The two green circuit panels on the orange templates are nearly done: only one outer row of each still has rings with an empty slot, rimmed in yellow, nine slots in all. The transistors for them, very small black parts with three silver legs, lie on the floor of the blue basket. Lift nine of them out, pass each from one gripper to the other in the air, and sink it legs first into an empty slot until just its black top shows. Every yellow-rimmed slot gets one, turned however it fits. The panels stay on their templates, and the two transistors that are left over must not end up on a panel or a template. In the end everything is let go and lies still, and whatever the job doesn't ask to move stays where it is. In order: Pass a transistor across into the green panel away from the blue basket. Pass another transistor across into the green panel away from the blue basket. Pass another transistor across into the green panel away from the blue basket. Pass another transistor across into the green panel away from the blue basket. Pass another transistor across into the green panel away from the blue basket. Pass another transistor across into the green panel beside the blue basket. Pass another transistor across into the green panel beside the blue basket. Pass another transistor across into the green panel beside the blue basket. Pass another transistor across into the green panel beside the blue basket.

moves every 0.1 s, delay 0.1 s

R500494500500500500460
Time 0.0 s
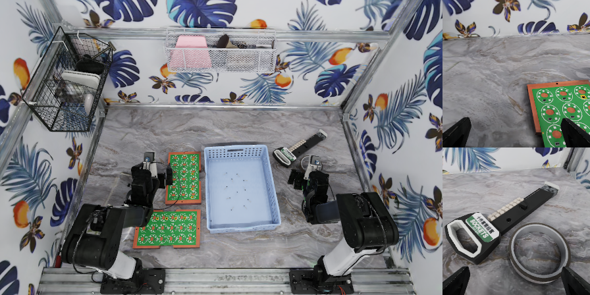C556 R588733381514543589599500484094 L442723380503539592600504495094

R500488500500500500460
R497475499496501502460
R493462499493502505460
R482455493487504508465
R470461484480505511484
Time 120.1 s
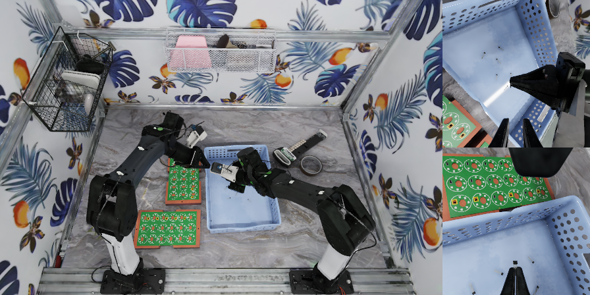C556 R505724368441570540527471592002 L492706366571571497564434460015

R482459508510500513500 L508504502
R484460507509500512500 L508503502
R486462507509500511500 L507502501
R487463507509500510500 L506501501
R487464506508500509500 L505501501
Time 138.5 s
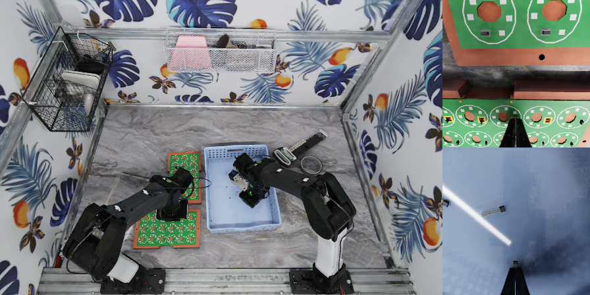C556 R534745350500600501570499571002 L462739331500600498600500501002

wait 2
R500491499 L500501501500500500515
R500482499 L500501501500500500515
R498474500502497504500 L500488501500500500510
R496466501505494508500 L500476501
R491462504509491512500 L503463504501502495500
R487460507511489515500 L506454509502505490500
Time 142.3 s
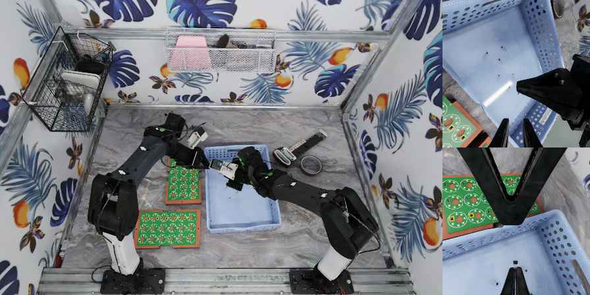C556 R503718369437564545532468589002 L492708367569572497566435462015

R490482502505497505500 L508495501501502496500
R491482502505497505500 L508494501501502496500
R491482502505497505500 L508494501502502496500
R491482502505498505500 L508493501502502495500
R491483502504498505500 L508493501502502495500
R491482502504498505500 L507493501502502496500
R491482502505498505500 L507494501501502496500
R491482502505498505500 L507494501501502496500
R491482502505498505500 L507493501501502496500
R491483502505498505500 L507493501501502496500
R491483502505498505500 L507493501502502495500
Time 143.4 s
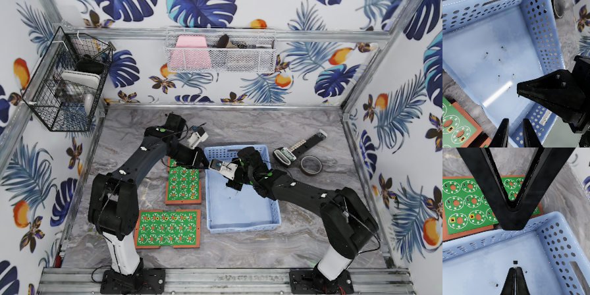C556 R502718369437563545531467589002 L492708367569572497566435462015

R492484502504498505500 L507493501502502496500
R493485501503498504500 L507493501501502496500
R493486501503498504500 L507493501502502496500
R494486501503498504500 L507493501502502496500
R494486501503498504500 L507493501502502496500
R494486501503498504500 L507493501501502496500
R494486501503498504500 L507493501501502496500
R494486501503498504500 L507493501502502496500
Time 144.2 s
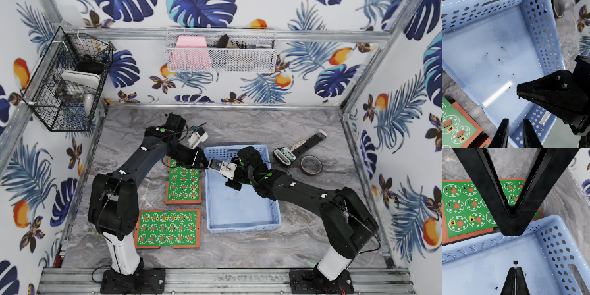C556 R501717369436562545531467589002 L492708367570572497566435462015

R495487502503499503500 L507493501502502496500
R495487502503499503500 L507493501502502496500
R495487502503499503500 L507493501502501496500
R495487502503499503500 L506493501502501496500
R496487502503499503500 L505494501501501496500
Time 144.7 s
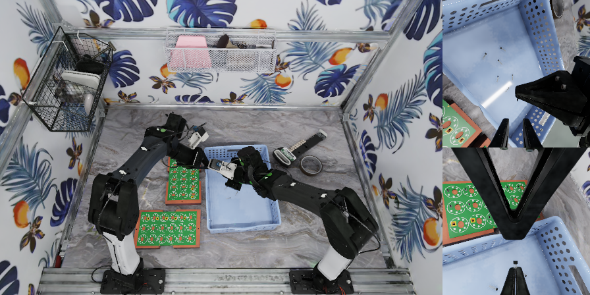C556 R501717369435562545531467589002 L493708367570571497565435461015

R495487502503499503500 L504495501501501497500
R496488502503499503500 L503495500500501497500
R496488502503499503500 L503496501
R496488501503499502500 L503496501
R497489501503499502500 L503496501
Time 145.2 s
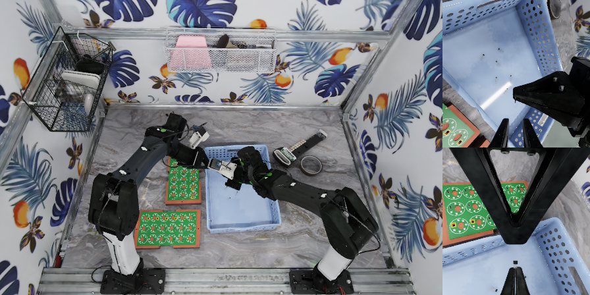C556 R501717369435561545531467589002 L493708367571571497564434461015

R497489501502500502500 L503496501
R497489501502500502500 L503496501
R497489501502500502500 L502496501
R497489501502500502500 L502497501
R497489502502500502500 L501497502
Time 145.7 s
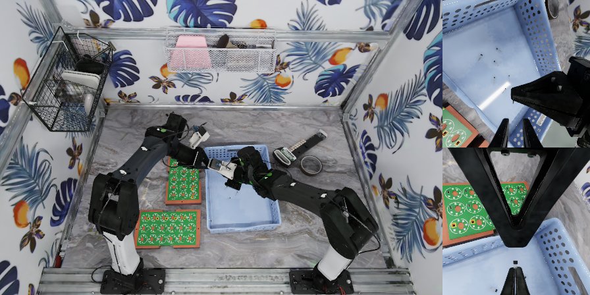C556 R501717369435561545531467589002 L494707367572570496563433461015

R497489502502500502500 L501497502
R497489502502500502500 L501497502
R497489502502500502500 L501497502
R497489502502500502500 L500497502
R497490501502500502500 L500497502
R498492500 L500498502
R499494500 L500498502
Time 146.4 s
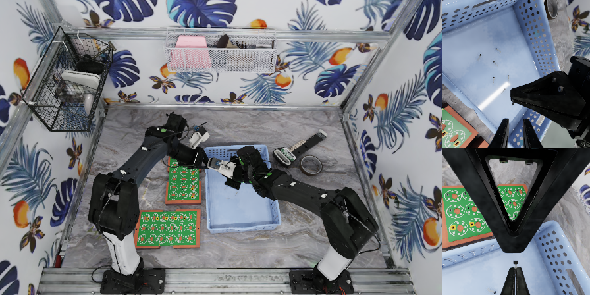C556 R500716370434560545531466589002 L494707367572569496563433461015

R500494501 L500498502
R500494501 L500498502
R500496500 L502503502502500499500
R500499500500500500500 L503507502503501499500
R500500500 L504510502503501499500
L505513499502501499500
L507512498502502499500
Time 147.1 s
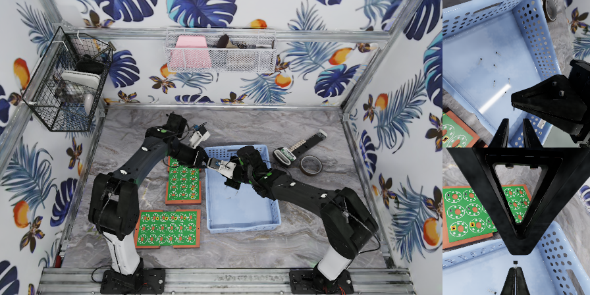C556 R500715370434560545531466589002 L495708368573569498562433459015

L507511498503502499500
L507509499503502499500
L506509498503502499500
L505507499
L505507498
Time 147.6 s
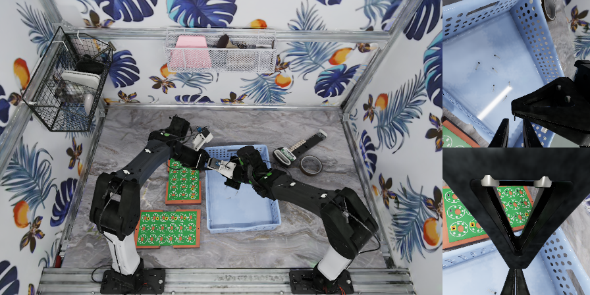C556 R500715370434560545531466589002 L497710368574568499560434455015

L503505498
L502506497
L500506497
L500506497
L500506497
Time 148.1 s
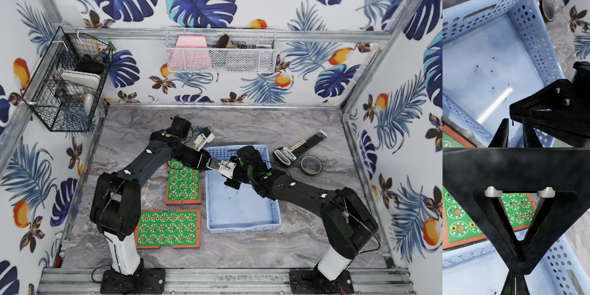C556 R500715370434560545531466589002 L498710368574567499559434454015

L500506497
L500506497
L500506497
L500505497
L500503498
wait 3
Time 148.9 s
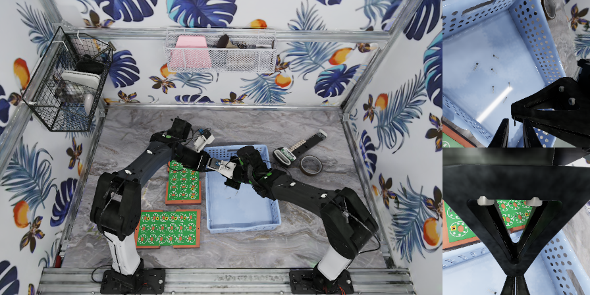C556 R500715370434560545531466589002 L498712367574567499560434454016

L500501500
L501501501501500500500
hold
hold
hold
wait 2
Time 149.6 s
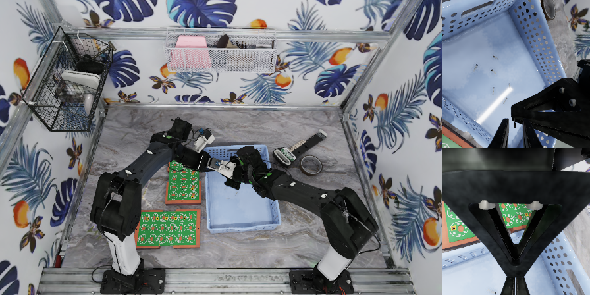C556 R500715370434560545531466589002 L498712368574567499559434454016

L500500500500500500495
L500500500500500500495
L500500500500500500494
L500500500500500500495
L500500500500500500495
L500500500500500500495
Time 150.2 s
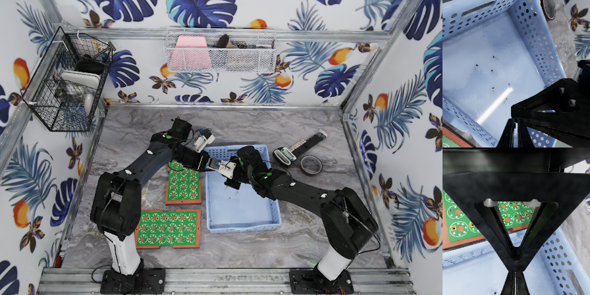C556 R500715370434560545531466589002 L498712368574567499560434454002

hold
hold
hold
R500500500500500500528 L500500500500500500506
R500500500500500500528
R500500500500500500517
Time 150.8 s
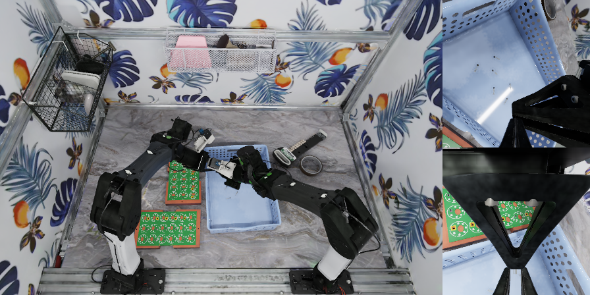C556 R500715370434560545531466589020 L498712368574567499560434454002

hold
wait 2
R503498498500500500495 L496496500
R506495496500500500495 L491492500
R509494495496503500492 L485491498499499503500
R512494494491505500492 L482491495498498506500
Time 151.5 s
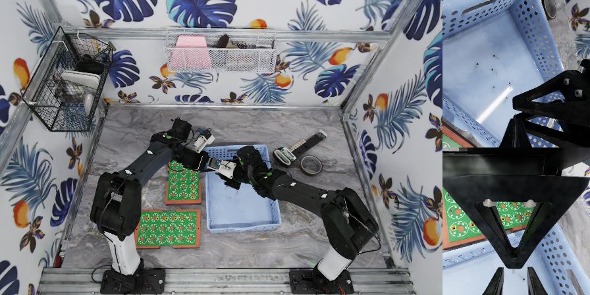C556 R500714369434560546531466589023 L498713367573568498560434455002

R514500494485510500492 L479491494498496508500
R516504495480513500492 L477490493499496510500
R516507494478516500495 L477489491500495511500
R518509493477518500500 L477489490501494511500
R519510494476520499500 L477491488501494512500
